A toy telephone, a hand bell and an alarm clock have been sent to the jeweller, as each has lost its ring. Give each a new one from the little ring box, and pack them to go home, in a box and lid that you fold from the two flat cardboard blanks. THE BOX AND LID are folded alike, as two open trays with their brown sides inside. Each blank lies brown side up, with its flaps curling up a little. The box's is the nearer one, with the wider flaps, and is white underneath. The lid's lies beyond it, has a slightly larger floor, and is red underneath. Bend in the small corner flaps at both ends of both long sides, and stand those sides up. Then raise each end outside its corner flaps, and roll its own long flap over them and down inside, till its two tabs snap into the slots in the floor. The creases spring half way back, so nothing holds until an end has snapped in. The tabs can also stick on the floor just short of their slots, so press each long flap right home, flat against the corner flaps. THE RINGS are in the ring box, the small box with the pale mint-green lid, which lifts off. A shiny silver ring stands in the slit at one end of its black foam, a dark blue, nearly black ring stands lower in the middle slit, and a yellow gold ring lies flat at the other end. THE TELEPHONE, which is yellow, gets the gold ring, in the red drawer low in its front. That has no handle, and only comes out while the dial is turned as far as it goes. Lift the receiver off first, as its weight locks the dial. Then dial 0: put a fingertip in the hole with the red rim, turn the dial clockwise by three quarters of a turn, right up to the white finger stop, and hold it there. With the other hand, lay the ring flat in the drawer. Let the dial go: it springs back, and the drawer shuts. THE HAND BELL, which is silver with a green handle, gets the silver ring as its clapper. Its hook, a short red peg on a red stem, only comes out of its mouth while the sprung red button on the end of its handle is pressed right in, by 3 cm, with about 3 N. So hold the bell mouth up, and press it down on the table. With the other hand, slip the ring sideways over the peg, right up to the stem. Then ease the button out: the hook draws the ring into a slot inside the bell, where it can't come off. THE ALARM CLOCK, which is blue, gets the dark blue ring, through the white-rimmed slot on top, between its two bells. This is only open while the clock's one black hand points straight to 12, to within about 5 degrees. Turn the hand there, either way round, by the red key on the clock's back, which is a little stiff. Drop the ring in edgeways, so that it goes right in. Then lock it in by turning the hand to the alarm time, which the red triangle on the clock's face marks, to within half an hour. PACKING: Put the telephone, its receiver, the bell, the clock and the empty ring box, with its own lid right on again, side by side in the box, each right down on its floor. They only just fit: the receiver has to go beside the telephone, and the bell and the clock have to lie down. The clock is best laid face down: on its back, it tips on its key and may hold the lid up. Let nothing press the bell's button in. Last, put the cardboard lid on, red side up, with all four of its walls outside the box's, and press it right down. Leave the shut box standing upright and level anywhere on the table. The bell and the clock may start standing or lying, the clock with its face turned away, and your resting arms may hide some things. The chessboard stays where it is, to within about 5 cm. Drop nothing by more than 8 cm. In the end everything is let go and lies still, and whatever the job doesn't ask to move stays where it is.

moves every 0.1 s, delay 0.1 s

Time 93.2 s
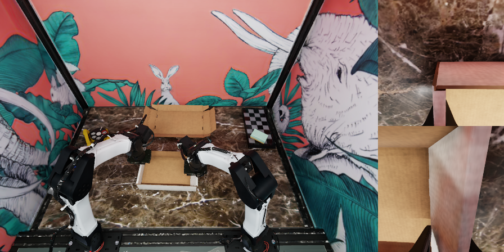C550 R506714354498599514600502499030 L443713368499599516600502496009

R505497506502504499470
R506498506502503499470
R503498505502503501488
R500499505502501502493
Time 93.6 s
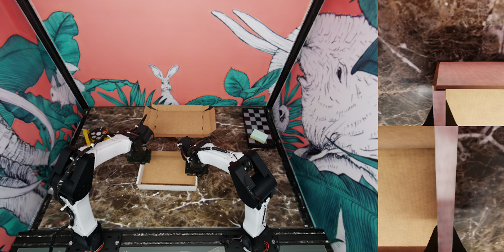C550 R508715355503599515600498496008 L443713368499599516600502496009

R500499505502501502493
R499498504502501502493
R499498504502501502493
R499499504502501502493
R499499504502501502493
R499499504502501502493
R499499503502501502493
R500499503502501502493
R499499503502501502493
R500499504502501502493
R500499504502501502493
R500499504502501502493
R499499503
R499499503 L500496499500501500522
R499499503 L500492499500501500522
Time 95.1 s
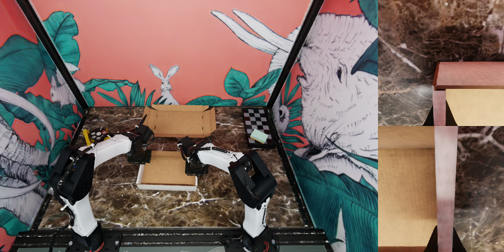C550 R508715355503599515600498496008 L443713368499599517600502496010

R499499503 L500489499500500500517
R499499503 L496486501
R499499502 L494471503
R499499503 L493456503
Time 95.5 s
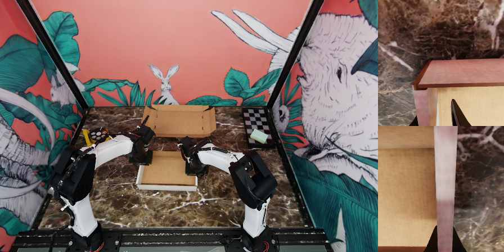C550 R508715355502599515600499496008 L446714367500599516600501494029

R499499503 L494456504
R499499503 L493449502
R498499502 L492443500
R498499502 L492443500
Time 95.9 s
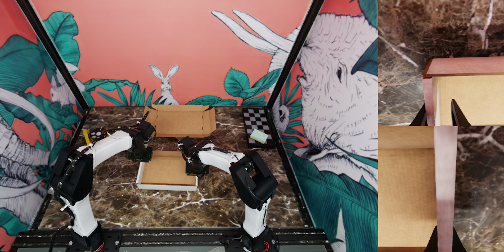C550 R509715355501599515600499496008 L446708368499599514600502494029

R498499503 L490439499503499499500
R499499503 L488438496503499499500
R499499503 L486443494
R499493499 L472449493506500500500
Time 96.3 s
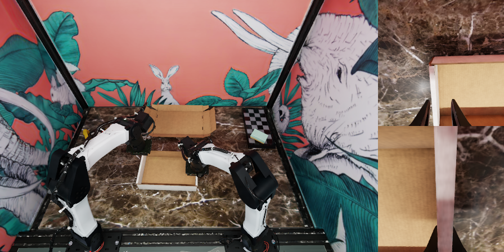C550 R509715355501599515600499496008 L447693370501599517600500494029

R500488496 L458456491510502500500
R501485494 L455462491511502500500
R504486483 L451465495515503499500
R504486473501500501493 L454468500517505498500
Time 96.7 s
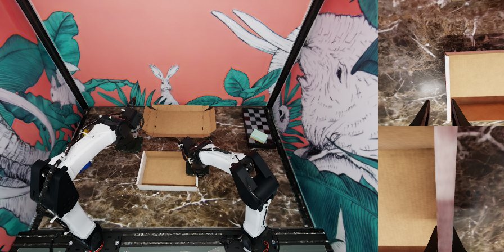C550 R509714354501599515600499496008 L438684367502597523600500492029

R504488468 L455471501517505498500
R503488468501500501493 L455468504519506498500
R503490468501501501493 L457467505521507498500
R503491469 L459468503520508498500
